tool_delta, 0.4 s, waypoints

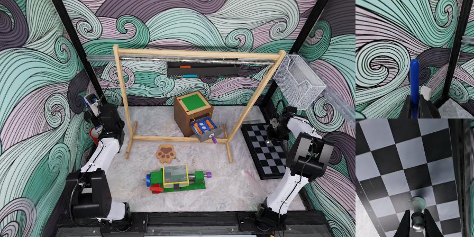R 531 801 529, 5 97 24, 98 0 -18, 16. L -401 543 526, -83 -1 56, 56 0 83, 9. Camera 888, 0 76 65, 100 0 0

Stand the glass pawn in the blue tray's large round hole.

R477473444510494493496 L500500500500500500491
